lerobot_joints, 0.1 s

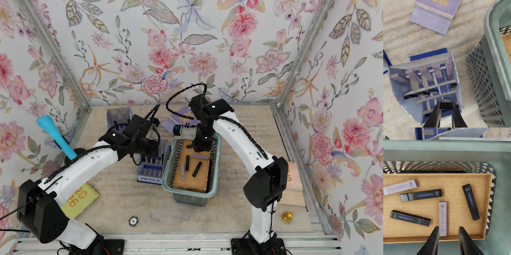R joints 31 109 114 -84 -9 -48, 321 -82 211, 9 23 -97, 98 -18 5, 24. L joints -32 89 77 -45 -2 -8, 341 96 182, 48 -27 -84, -41 -91 5, 13. Camera -123 -61 884, 63 0 -78, 0 -100 -1
{"right_j1.pos": 31.1, "right_j2.pos": 108.5, "right_j3.pos": 114.1, "right_j4.pos": -84.2, "right_j5.pos": -8.7, "right_j6.pos": -48.2, "right_grip.pos": 26, "left_j1.pos": -31.7, "left_j2.pos": 88.8, "left_j3.pos": 76.8, "left_j4.pos": -44.8, "left_j5.pos": -1.7, "left_j6.pos": -8.3, "left_grip.pos": 14}

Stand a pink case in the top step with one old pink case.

{"right_j1.pos": 32.6, "right_j2.pos": 110.1, "right_j3.pos": 114.6, "right_j4.pos": -91.3, "right_j5.pos": 0.3, "right_j6.pos": -47.4, "right_grip.pos": 26, "left_j1.pos": -32.1, "left_j2.pos": 87.7, "left_j3.pos": 67.2, "left_j4.pos": -32.7, "left_j5.pos": -5.4, "left_j6.pos": -11.2, "left_grip.pos": 8}
